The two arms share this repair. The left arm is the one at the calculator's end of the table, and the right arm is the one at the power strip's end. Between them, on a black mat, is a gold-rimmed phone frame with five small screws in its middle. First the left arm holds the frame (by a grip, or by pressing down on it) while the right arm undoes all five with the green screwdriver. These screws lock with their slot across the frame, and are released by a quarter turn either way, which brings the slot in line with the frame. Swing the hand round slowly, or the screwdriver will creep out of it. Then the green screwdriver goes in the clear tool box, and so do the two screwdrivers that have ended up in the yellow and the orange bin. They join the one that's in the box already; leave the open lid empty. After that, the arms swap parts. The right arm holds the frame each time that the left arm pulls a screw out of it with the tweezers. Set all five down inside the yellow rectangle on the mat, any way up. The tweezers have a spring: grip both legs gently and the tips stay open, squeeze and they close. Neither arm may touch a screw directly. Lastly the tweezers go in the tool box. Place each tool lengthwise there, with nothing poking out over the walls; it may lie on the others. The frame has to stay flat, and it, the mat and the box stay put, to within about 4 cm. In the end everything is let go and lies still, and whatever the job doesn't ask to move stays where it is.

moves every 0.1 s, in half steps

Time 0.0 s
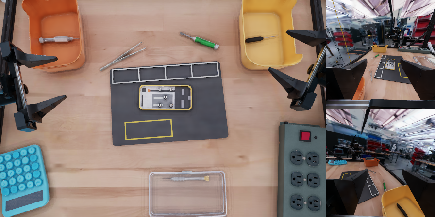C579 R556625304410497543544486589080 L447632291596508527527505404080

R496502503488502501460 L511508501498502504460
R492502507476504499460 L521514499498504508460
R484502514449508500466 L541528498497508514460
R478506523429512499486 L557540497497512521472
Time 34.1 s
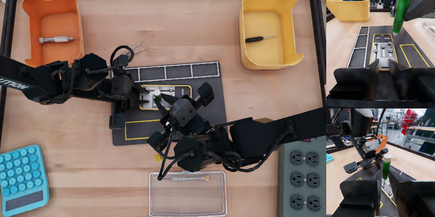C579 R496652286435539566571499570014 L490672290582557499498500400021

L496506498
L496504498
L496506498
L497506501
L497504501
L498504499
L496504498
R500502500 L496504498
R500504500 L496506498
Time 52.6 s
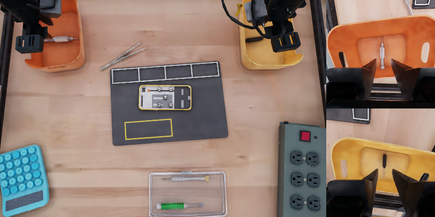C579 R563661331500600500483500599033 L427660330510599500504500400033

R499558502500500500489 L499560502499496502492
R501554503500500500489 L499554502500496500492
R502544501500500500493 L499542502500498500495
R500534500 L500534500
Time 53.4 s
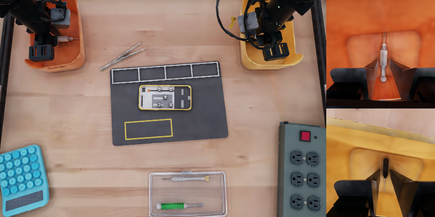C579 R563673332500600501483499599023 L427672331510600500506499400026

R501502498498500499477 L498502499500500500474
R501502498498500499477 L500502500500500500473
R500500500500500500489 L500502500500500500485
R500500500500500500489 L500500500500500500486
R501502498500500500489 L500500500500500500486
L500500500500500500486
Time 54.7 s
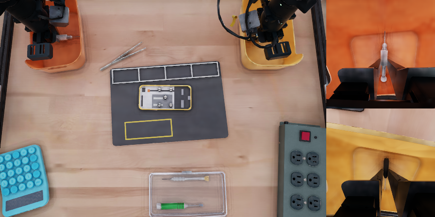C579 R563669331500600501483499599011 L427669331510599501506500400014

R500422500 L504424497
R498408499 L505412494
R501408494 L506412492
R494430477 L527432468
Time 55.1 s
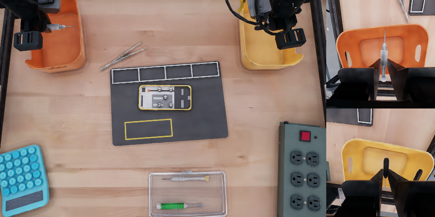C579 R563653330500600500483500598011 L429652329510600500506500400014

R488450461500502500490 L544454446499502497490
R483478438500504500490 L565480416498502495490
R481494429500506500490 L579494403499502493490
R480504421498506499490 L585504390499502493490
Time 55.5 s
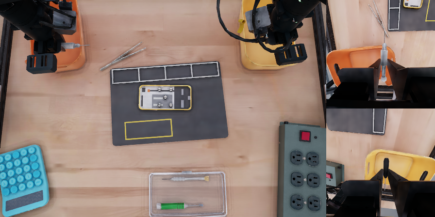C579 R560649318501600500485500599011 L443648312513599500505499400014

R480502421499506502490 L584504392499500493490
R479502421499506502490 L585504395501500494490
R480504421500506500490 L585502395501502494490
R480502421500506500490 L584506396501500494490
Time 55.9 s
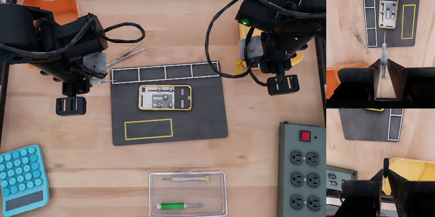C579 R556649302501600501489500599011 L459649291517599500503500400014

R480502421500506500490 L583510398498502495490
R479502421497506501490 L580514404
R478502422 L577516406499500497490
R480502423500506500490 L575518405500500496490
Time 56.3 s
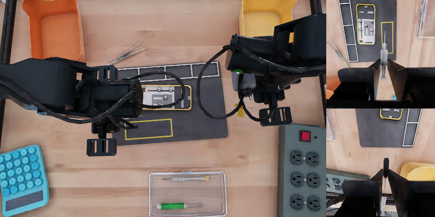C579 R552650287501600501492499600011 L475652271519598500503500400014

R479504421500506500490 L578518404
R480502423500506500490 L577518406499500497490
R480502428498506499490 L577518406499500497490
R485502448 L577518406500500496490
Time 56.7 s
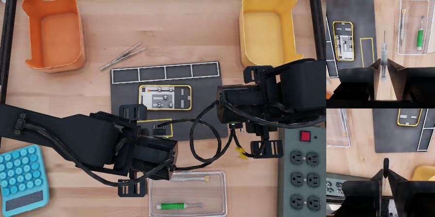C579 R548650272501600501496499600011 L491657252521598500502500400014

R488500465 L577518406
R494500484 L573518409499502497490
R498500495 L572516413
L551514436499500497490
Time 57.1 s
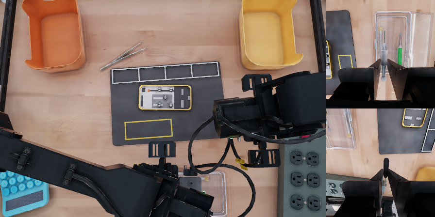C579 R547651269501600501497499600011 L504660236523597500501500400014

L534510459
L516504481
L506502496
hold
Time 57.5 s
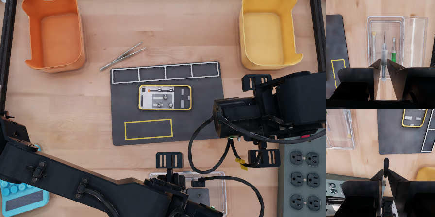C579 R547651269501600501497499600011 L508662231523597500501500400014

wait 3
L498506499501500503490
L498514499
L497526501501500507490
L495538502501498512490
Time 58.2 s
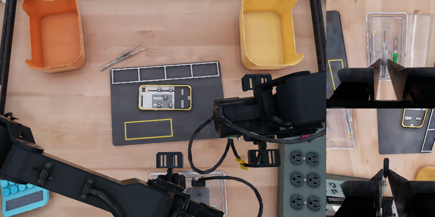C579 R547651269501600501497499600011 L508665231520598501502501400014

L497536501500498509490
L500528500
L500518500
L498512499
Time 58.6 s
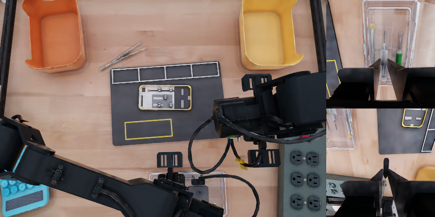C579 R547651269501600501497499600011 L507671232517599501502501400014

L500508500
hold
L502496501499500502514
L500498500499500502505
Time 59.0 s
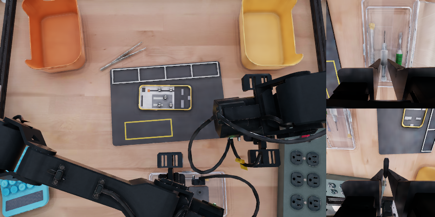C579 R547651269501600501497499600011 L507671231517599501502501400018

hold
hold
hold
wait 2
L500490500501500498500
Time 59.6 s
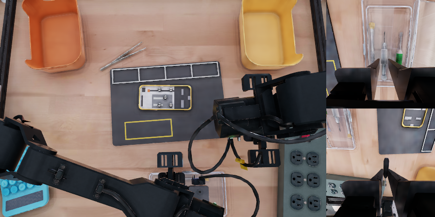C579 R547651269501600501497499600011 L507671231516599501502500400019

L500482500500500496500
L497464505500500491500
L493452510501498489500
L474450536501494489517
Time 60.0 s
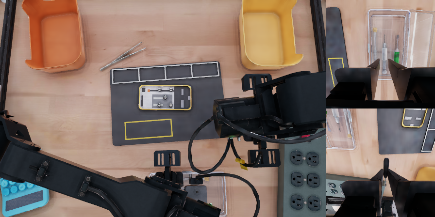C579 R547651269501600501497499600011 L506663233522598501503500400022

L452460561503490490517
L432474589503484490511
L422478604503480488500
R492502489 L428488616503480490500
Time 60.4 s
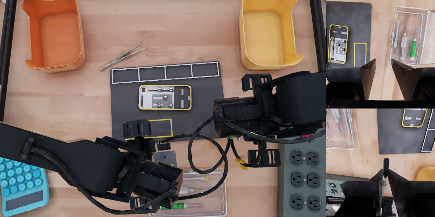C579 R547651269501600501497499600011 L494657248528596504512501401035

R485504480 L439490621505480489500
R471510455 L453498628505478489500
R461516439 L465504632505478489500
R452518425499502502490 L470506634503478488500
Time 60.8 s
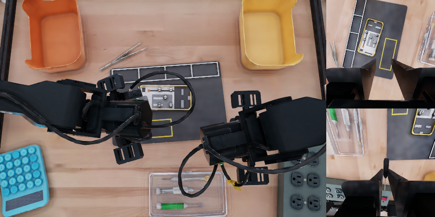C579 R540653259501600501497499600011 L484656276535593513530502405035

R449520426 L469506636503478488500
R448520424 L470508634503478488500
R451520423 L472508635503478488500
R450520424 L471506628503480488500
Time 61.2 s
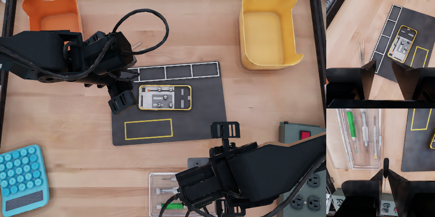C579 R530657244500600501497499600011 L478658304540589521544501410035

R450520424 L473506625503480488500
R451520427 L479504592504486493500
R454520431498500499490 L485504562502492496500
R467514448 L495502524
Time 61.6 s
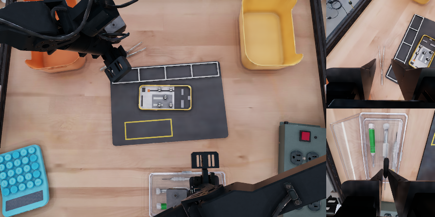C579 R521661231500600501497499600011 L474659319542587526552500415035

R479508465 L498502508
R489504486
R496502494
hold
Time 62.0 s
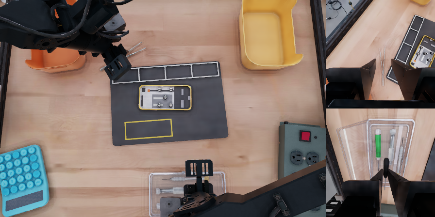C579 R518662227500600501497499600011 L474659320542587525552500414035

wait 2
R500508500 L502508501
R500514500 L503516504
R500526500 L509534504500498500500
R500534500 L514546509
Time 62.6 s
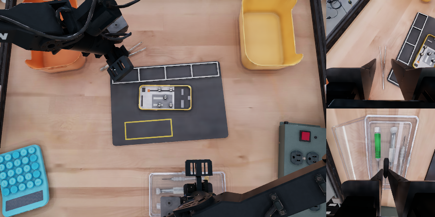C579 R518666227500600501497499600011 L475663321542587526552500415035

R500534500 L511546505500498500488
R498530499 L507542504501500498488
R498520499 L501536503502500501492
R500514500 L497530501
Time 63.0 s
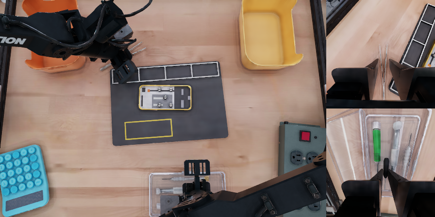C579 R518671227500600501497499600011 L476671322542587526553500415024

R500504500 L497522496
L497514496
R500500500500500500514 L498506499
R500500500500500500505 L497504501
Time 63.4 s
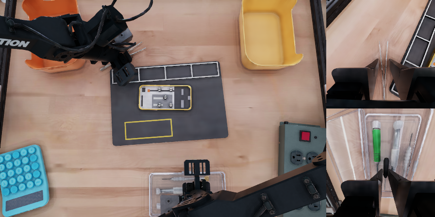C579 R518672227500600501497499600016 L476674321542587526553501415024

hold
hold
hold
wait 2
R500490500
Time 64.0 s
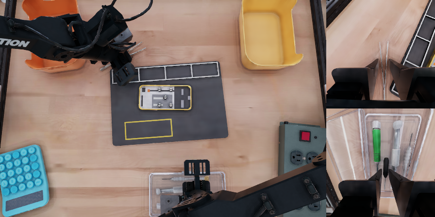C579 R518671227500600501497499600016 L476674321542587526553501415024

R502482501
R501462503501500503500 L501500498500500500486
R499450506 L501500498500500500486
R498450528500502513500 L500500500500500500491
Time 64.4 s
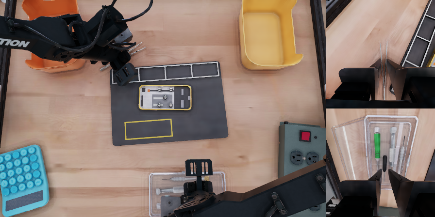C579 R518664228499600501498499600016 L476674321542587526553501415012

R499458548500500522500
R496470572500502531500
R495476584499502538500
R494486590500502540500
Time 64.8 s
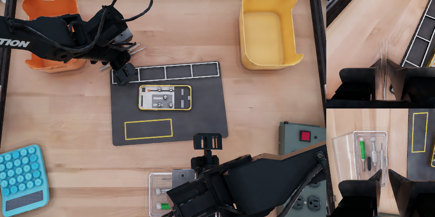C579 R518658243477597501499499600016 L476674321542587526553501415012

R495492589500500540500
R496500589501500538500
R496506591501502538500
R497510592501502538500
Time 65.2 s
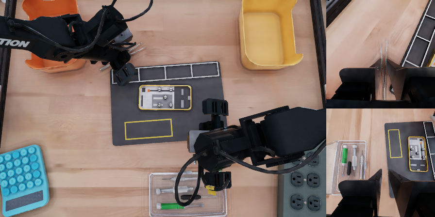C579 R517658261451587501500499600016 L476674321542587526553501415012

R497508592500500540500
R496508589500500540500
R496506589500500540500
R496506585501502538500
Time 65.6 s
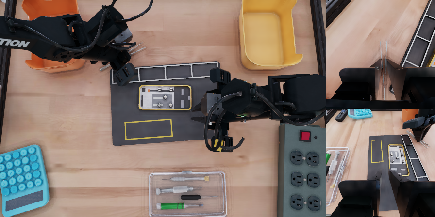C579 R516660279429571502501499600016 L476674321542587526553501415012

R497508583500502536500
R498504559500500527500
R499502539500498518500
R498502517501500507500
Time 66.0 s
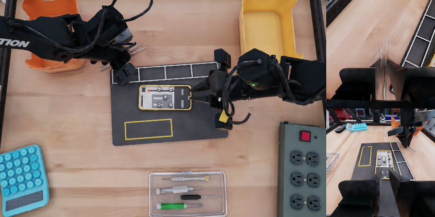C579 R516660290418558502502500600016 L476674321542587526553501415012

R499502506
hold
hold
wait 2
R496508500 L502494501
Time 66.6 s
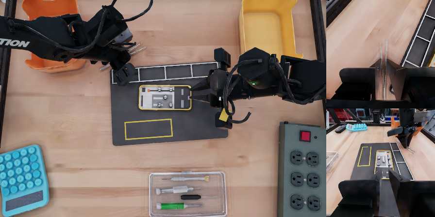C579 R516661290418558502502499600016 L476674321542587526553501415012

R491516500 L502488501
R484530501 L503478495500504500500
R479542501 L501472489500508500500
R484540501 L494480471498518504500
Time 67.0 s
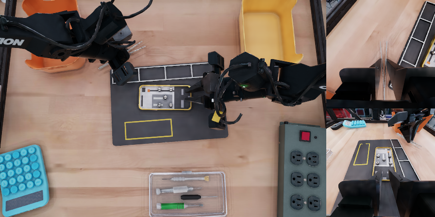C579 R513667290418558502502499600016 L476670320542587525550501413012

R489532499 L487490454499528506500
R497524501 L484496441498534508500
R503520499 L482498436498536508500
R504514500 L481500435498538508500
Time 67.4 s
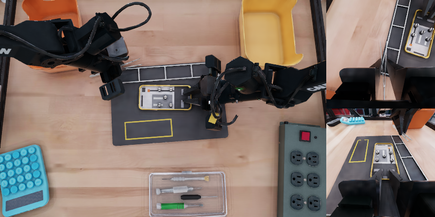C579 R512672290418557502502499600016 L472669308542590514528502404012

R506510501 L481502435498538508500
R505508498 L483500438498536508500
R503506499 L481500439498534508500
R504506500 L485500457497524505500
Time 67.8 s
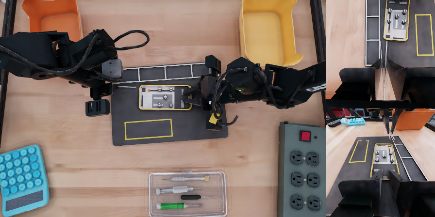C579 R512672290417556502502499600016 L469669298539592504507501400012

R503504499 L492500471498516504500
R504506500 L497500488499508502500
R504506500 L498500495
R504506497
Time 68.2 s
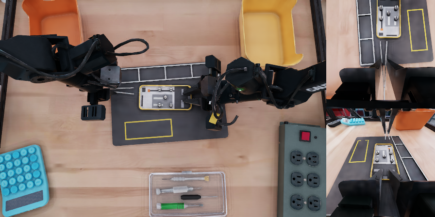C579 R512672290417556502502499600016 L468669294538593500499500400012

R503506499
R504506500
R504506500
R503506499
R503506499
R503504499
R504506497
R505506498 L512494495499500502500
R504506500 L520490492500500504500
R504506500 L541486480501500507500
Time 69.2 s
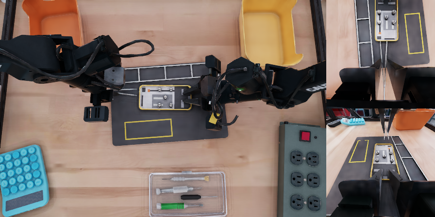C579 R512672290417556502502499600016 L471667292537593499498500400012

R503506499 L556488472499498511500
R505508498 L565492467501500507500
R504506500 L565500467
R503504499 L547506476
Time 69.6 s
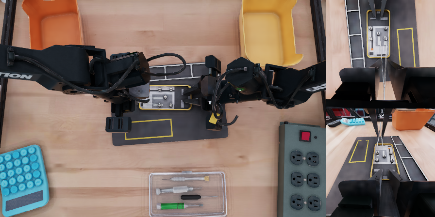C579 R512672290417556502502499600016 L482666287533594500498500400012

R503506499 L529510485
R503506499 L512514495
R504506500 L505516498
R503504499 L500512500
